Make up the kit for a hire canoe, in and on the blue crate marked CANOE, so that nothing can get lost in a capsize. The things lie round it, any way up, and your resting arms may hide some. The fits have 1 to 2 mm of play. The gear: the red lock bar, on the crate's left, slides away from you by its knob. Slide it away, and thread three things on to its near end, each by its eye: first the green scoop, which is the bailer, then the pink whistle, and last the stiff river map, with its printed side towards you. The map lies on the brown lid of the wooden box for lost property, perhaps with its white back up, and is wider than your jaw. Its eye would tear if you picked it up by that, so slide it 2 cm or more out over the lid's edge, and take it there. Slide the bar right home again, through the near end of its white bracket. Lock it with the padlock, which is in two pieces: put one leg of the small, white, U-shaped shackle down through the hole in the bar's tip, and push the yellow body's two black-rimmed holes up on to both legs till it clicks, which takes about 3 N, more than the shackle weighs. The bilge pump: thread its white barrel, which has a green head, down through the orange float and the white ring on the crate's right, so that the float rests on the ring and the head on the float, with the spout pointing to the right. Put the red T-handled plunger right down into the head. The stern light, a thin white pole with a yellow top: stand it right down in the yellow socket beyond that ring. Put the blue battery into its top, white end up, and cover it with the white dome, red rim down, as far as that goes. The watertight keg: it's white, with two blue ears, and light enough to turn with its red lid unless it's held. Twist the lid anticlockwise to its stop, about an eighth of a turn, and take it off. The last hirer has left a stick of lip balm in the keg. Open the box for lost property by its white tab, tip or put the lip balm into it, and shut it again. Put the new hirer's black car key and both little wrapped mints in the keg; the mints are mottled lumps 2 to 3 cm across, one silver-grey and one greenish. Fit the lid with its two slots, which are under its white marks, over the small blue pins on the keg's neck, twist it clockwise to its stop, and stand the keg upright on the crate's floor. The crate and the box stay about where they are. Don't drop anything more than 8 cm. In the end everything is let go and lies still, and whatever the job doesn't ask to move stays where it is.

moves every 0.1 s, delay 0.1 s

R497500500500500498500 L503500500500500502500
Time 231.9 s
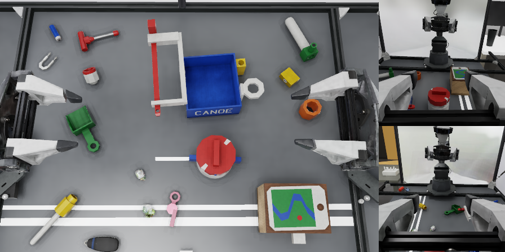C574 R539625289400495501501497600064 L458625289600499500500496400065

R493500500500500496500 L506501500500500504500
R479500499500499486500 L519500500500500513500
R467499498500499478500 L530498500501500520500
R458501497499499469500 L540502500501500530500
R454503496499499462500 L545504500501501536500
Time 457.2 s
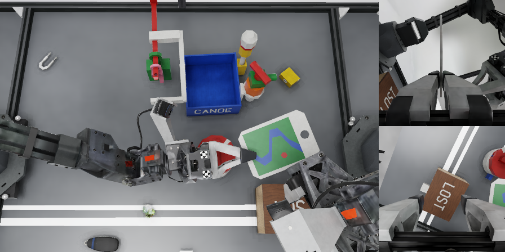C574 R541641252478597490456499590051 L527647283599488509492405469003

R499497499 L463464559523496495498
R499497499 L456467556524496496498
R499497499 L452471553525496497498
R499498499 L446476547527496498498
R499498499 L442481543528496500498
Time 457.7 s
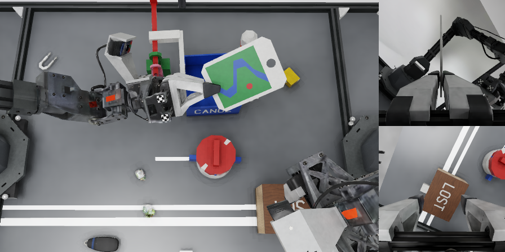C574 R541641252477597490456499590051 L510633308597480509490423437003

L436489535529496502498
L433495530529496504498
L431505521529496507498
L430511514529496509498
L431522504527497512498
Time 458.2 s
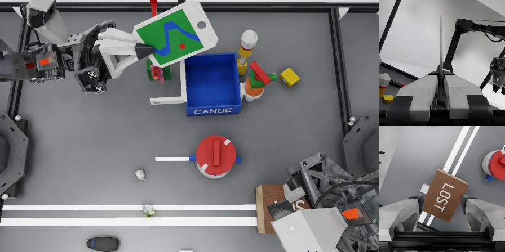C574 R541641252477597490456499590051 L482629322598481505497459409003

L433530499526497513498
L444541494522498513498
L453549491518499513498
L471560492510500510498
L483566495503500506498
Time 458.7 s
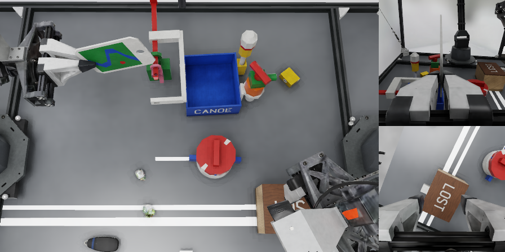C574 R541641252477597490456499590051 L457642321600497503503498400003

L492564497498500503498
L493558500495497502498
L494540502494496501498
L495526501494496501498
L496514501495497501498
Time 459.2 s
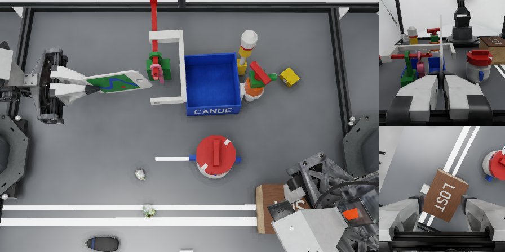C574 R541641252477597490456499590051 L454664319600499503503503400003

L496510500496498501498
L496507499496499502498
L497506499496499502498
L497506499496498502498
L497505499496498501498
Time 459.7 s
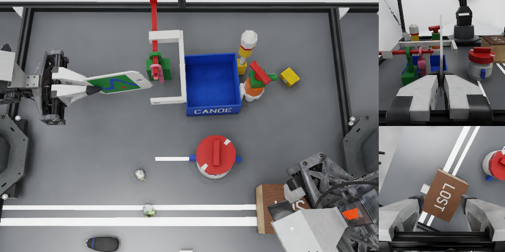C574 R541641252477597490456499590051 L454665320600499504504503400003

L497505498496499501498
L497505498496499501498
L497506498496499502498
L497506497496500502498
L497506498496499502498
L497505498496499501498
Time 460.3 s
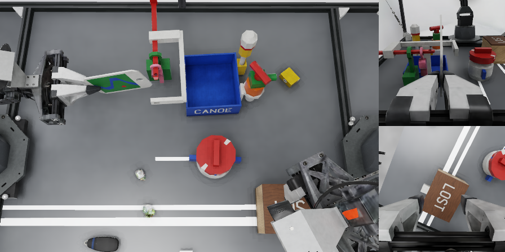C574 R541640252477597490456499590051 L453665320600499504505502400003

L497505498496499501498
L497505498496500501498
L497506498496499502498
L497507498496499502498
L497506499496499502498
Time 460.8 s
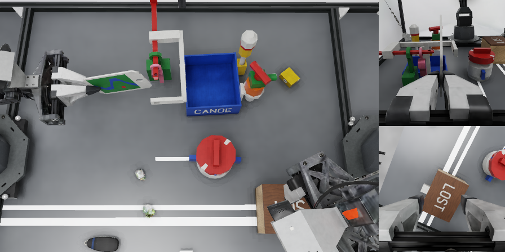C574 R541640252477597490456499590051 L453665320600499504504502400003

L497506499496499501498
L497506499496499501498
L497506499496499502498
L497506499496499502498
L497506499496499502498
L497505499496499501498
L497505499496499501498
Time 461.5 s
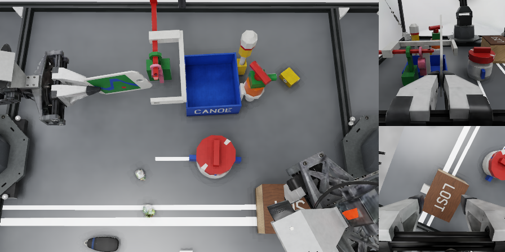C574 R541640252477597490456499590051 L453666320600499504504502400003

L497505499496499501498
L497505499496499502498
L497505499496499502498
L497505499496499502498
L498503499497499501498
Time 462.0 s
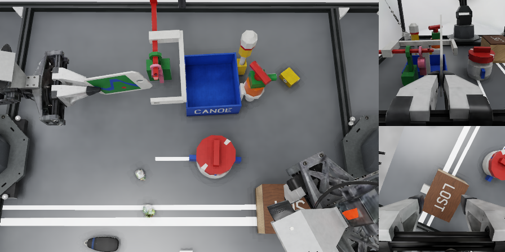C574 R541640252477597490456499590051 L453666320600500504504502400003

L498502499
L498502499
L498502499
L498503499
L498503499
L498503499497499500498
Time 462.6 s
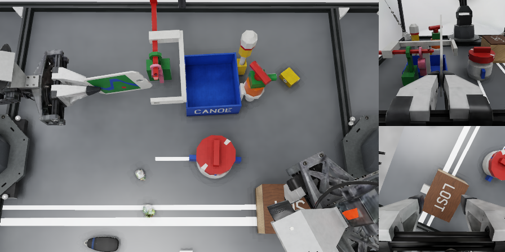C574 R541640252477597490456499590051 L453665320600500504504503400003

L498503499
L498504499497499501498
L498505499497499501498
L498506499496499502498
L498505499496500501498
L498505498496500501498
L498505499496499501498
L498505499496499502498
